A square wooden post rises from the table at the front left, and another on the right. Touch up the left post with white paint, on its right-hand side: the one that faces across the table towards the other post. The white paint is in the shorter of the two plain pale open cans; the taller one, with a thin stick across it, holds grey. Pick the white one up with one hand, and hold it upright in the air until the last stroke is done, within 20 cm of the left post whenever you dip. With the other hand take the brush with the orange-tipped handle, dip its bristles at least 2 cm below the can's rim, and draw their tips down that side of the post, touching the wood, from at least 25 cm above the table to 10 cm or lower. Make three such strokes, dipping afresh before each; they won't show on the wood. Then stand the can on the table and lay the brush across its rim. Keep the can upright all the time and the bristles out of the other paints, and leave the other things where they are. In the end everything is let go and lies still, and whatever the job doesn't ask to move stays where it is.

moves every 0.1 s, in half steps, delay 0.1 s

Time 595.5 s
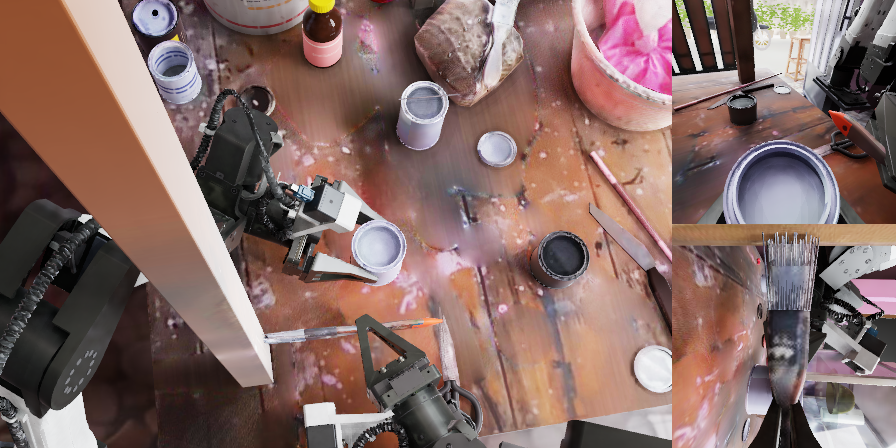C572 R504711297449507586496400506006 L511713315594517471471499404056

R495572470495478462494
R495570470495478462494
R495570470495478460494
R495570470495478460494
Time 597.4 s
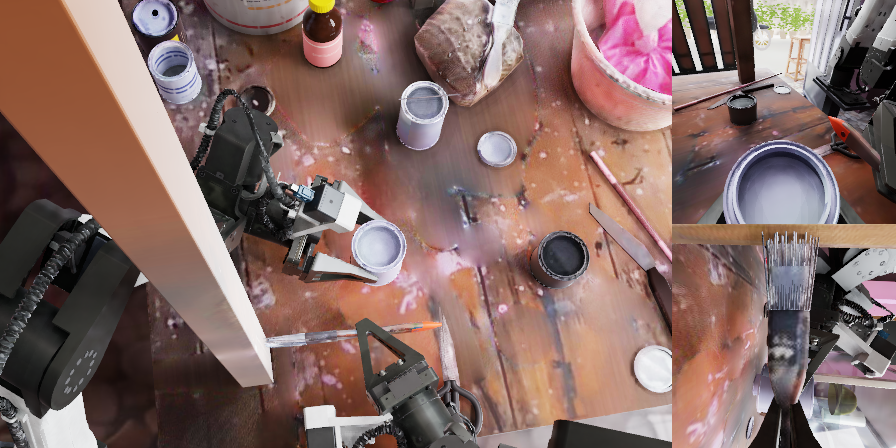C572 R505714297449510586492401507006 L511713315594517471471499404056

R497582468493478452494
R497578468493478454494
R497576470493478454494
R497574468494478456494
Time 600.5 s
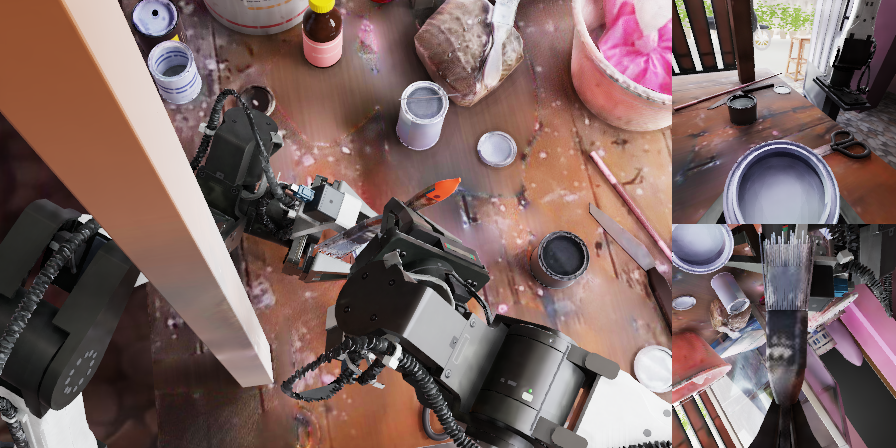C572 R511671316485551585418446518006 L511713315594517471471499404056

R552540519497516441494
R553534516498514445494
R554532512498514449494
R552532513500514449494
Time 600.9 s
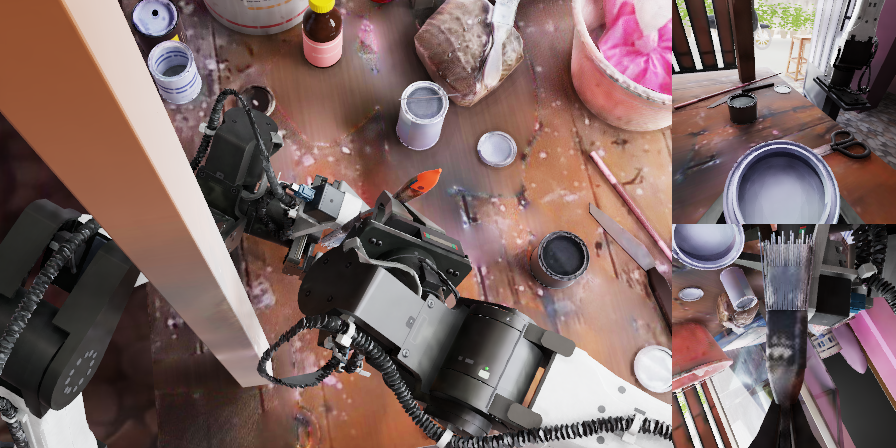C572 R509673318492554584413455521006 L511713315594517471471498404056

R551534515500514449494
R553532514501514451494 L501496498
R558526511502514454494 L501496498503504495490
R562520510503512458494 L501494498503504495490
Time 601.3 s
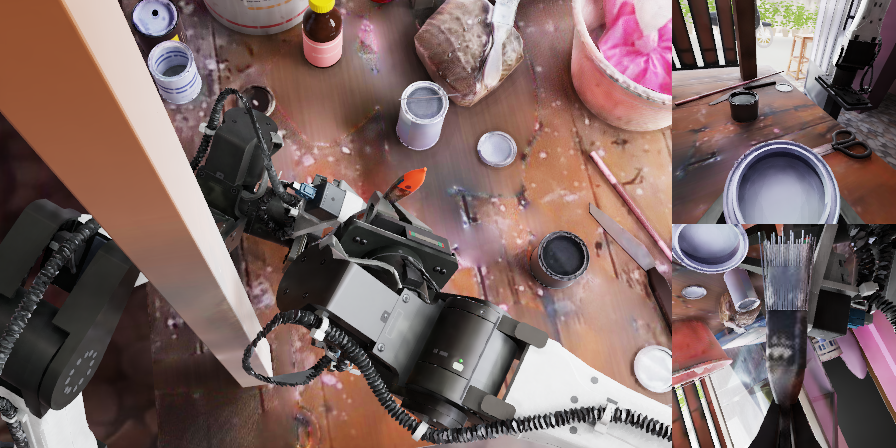C572 R508675318496555583411460522006 L511714316594518472472497404056

R564520510503512460494 L501494498503504495490
R564520510503512460494 L501494498503504495490
R564520510503512460494 L501494498503504495490
R562520510503514460494 L501494498503504495490
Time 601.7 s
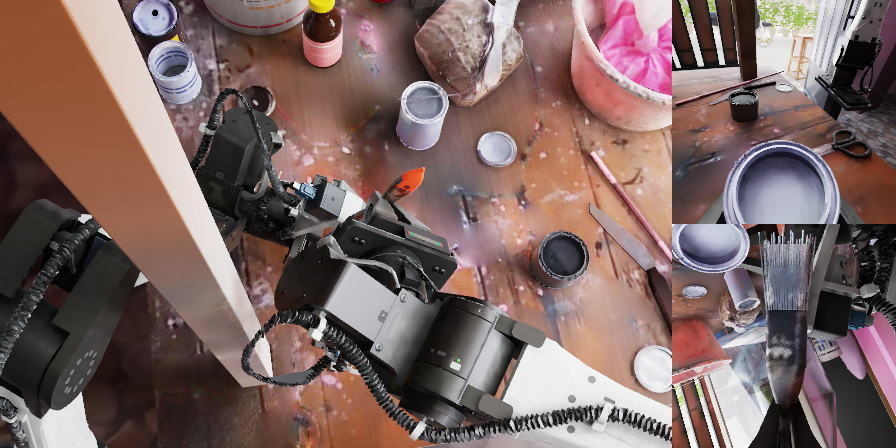C572 R508675318496555583410461521006 L511714316594518472472497404056

R560518511502514465494 L501496498503504495490
R556516510503514469494 L501496498503504495490
R552512511504514472494 L501496498503504495490
R548510511505514476494 L501496498
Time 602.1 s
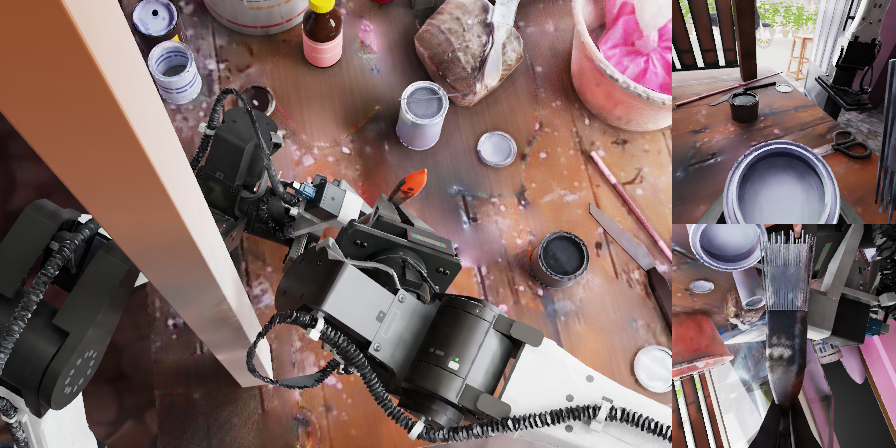C572 R510676318500556583408467522006 L511713316594517472472498404056

R542510511504512481494
R522510497499504486494 L501510504497496505490
R506512490496498493494 L501512506497494507490
R500512490497496497494 L499512506497494507490
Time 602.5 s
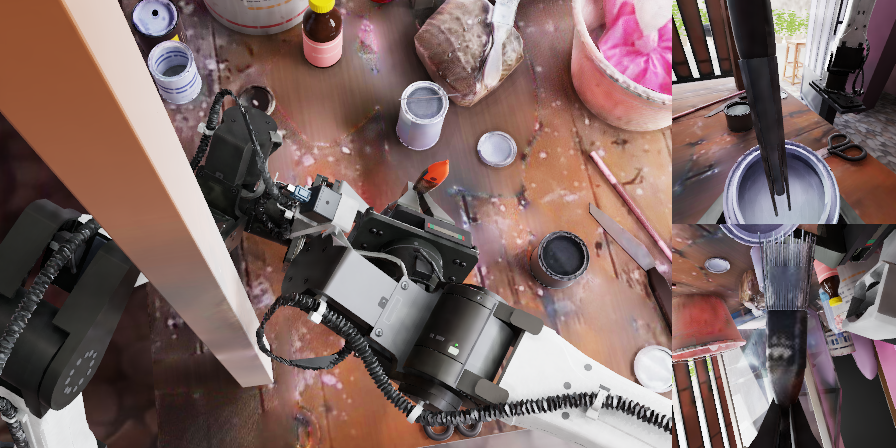C572 R516676321511552585407474527006 L511711315594514468468501405056

R496510493 L499512506496494507490
R495502495 L499512506497494507490
R493494497 L499512506496494507490
R493494497 L499510504497496505490
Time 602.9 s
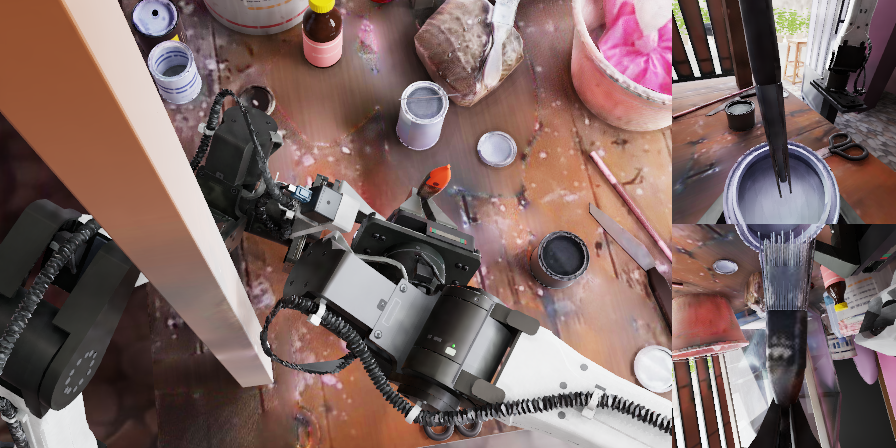C572 R517679320512553584406478528006 L511712315594515469469501405056

R493494497 L500508502
R493494497 L500504502
R493494497
R493494497
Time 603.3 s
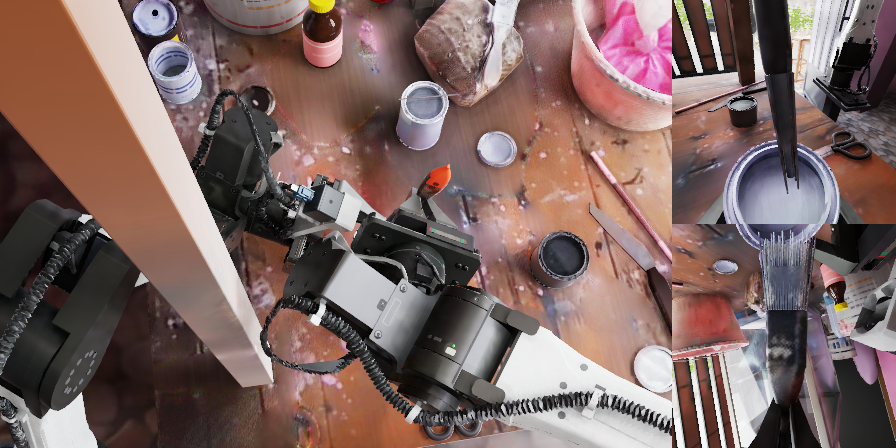C572 R517679320512553584406478527006 L511713315594516471470500404056

R494494499
R496494499
R496494501
R496494501
R498494500
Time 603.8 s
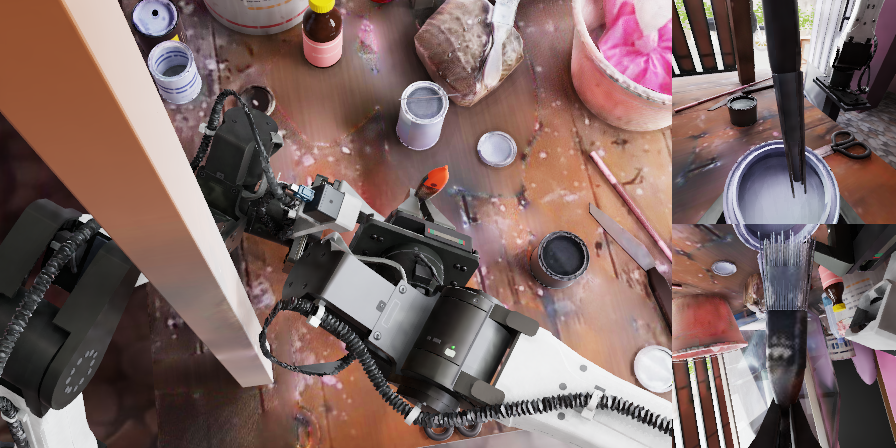C572 R516679320511553584406477527006 L511713315594516471470500404056

R500494500
R500494500
R502494500
R502494500
R502494500
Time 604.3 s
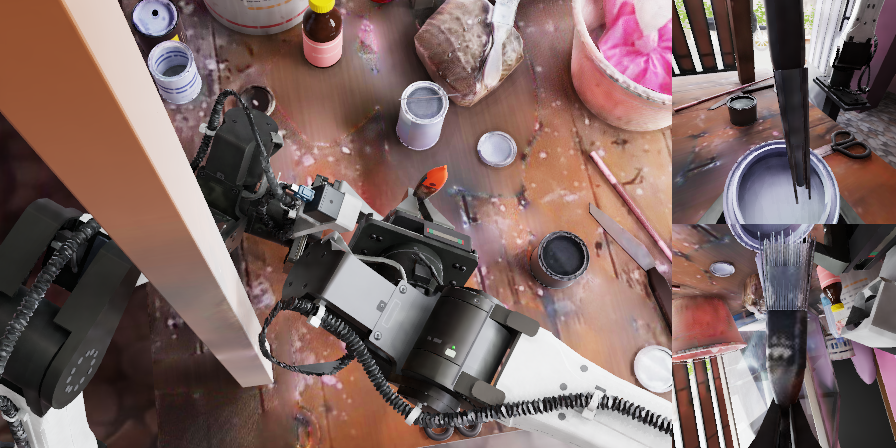C572 R516678320510553584407476527006 L511713315594516471470499404056

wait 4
R502500501
R503500503500502498494
R502516508497502495494
R498530511494504491494
R495546514493504487494
R491556512490502484494
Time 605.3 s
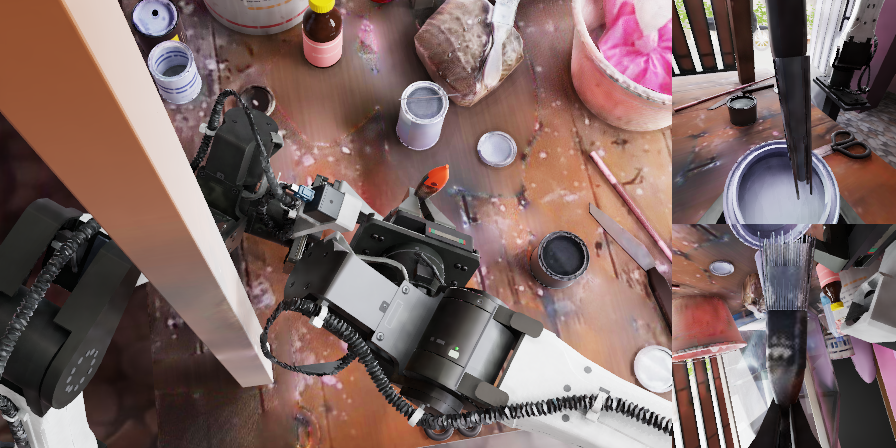C572 R516678320510553584407476527006 L511713315594516471470499404056

R489562513490502482494
R491558512490502484494
R492550510492502485494
R494546510493502487494
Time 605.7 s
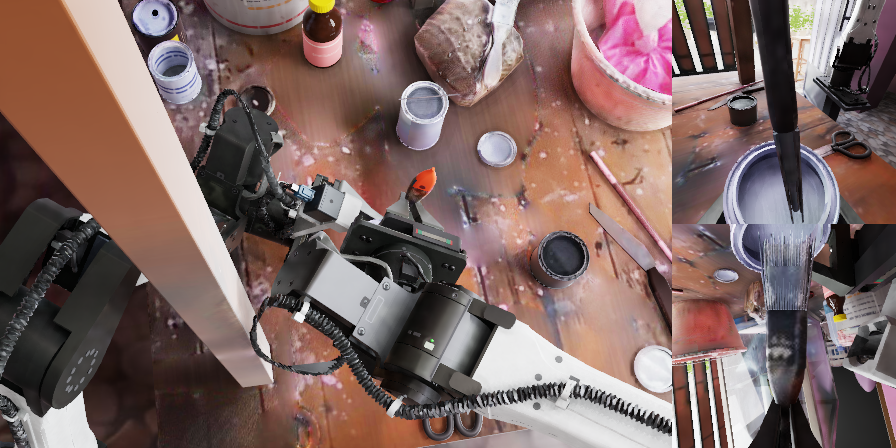C572 R515683321513555583406481527006 L511713315594516471470500404056

R494544510493502487494
R496546509493502487494
R494548510492502485494
R496544509493502487494
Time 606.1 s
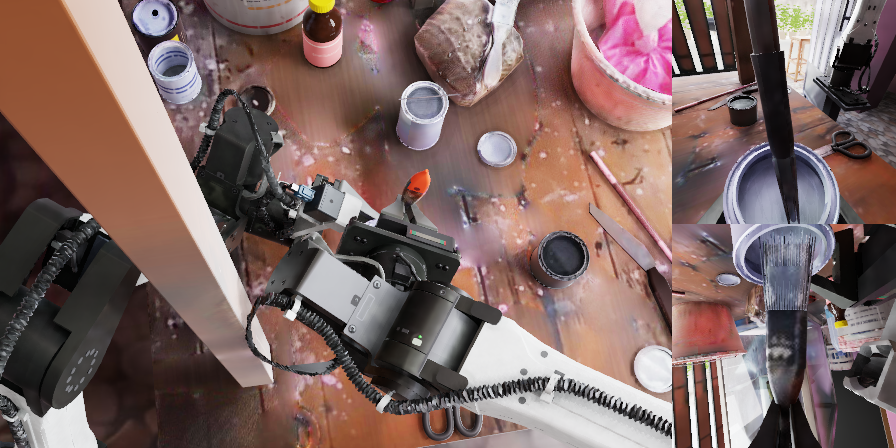C572 R514686321514556582405484527006 L511713315594516471470500404056

R496538509493502489494
R498532509494502491494
R497528507496502491494
R499528506496502491494
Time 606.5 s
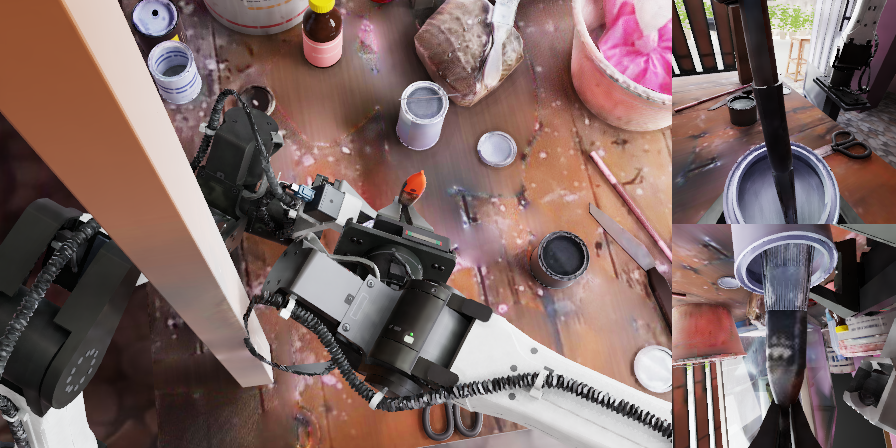C572 R514687321515556581405486527006 L511713315594516471470500404056

R499528506496502491494
R499524506496502493494
R501512506
R503502503
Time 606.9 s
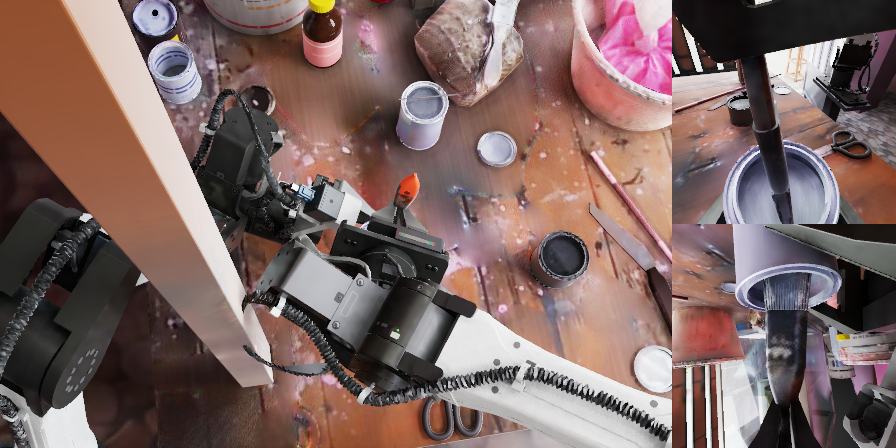C572 R513691322517557580404489528006 L511713315594516471470500404056

R505496503
R504498501
R504500499
hold
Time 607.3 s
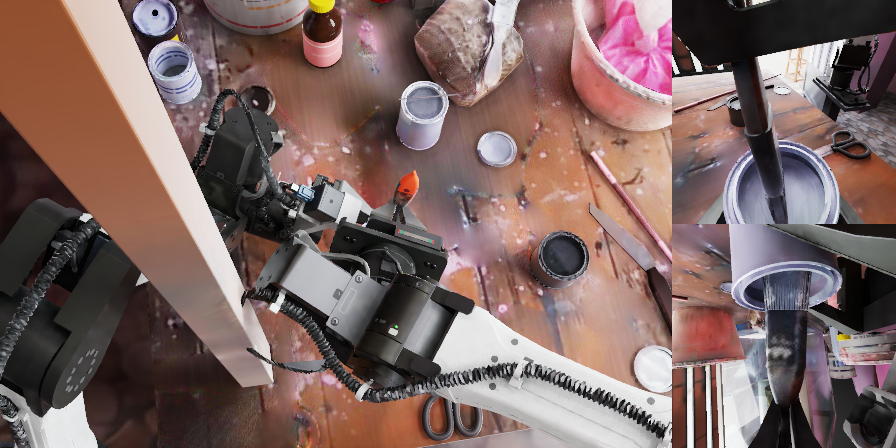C572 R513691322517557580405489528006 L511713315594516471470500405056

hold
R505486497503500503494
R507474496503500505494
R515442492508500515494
R524410486514500525494
R534386480517500537494
R541378474519498547494
R542404470514498550494
R535436467510494553494
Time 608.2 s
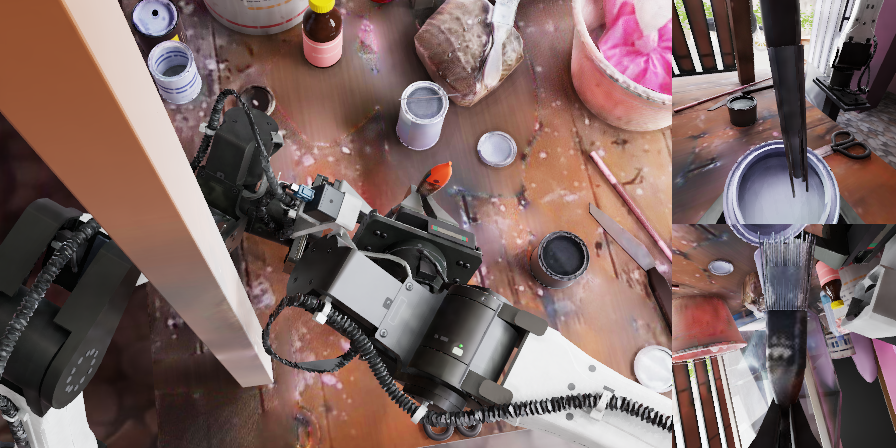C572 R518675320508553585408472527006 L511713315594516471470500405056

R519456469509492555494
R509460469508492562494
R499456469510490568494
R493454471509490572494
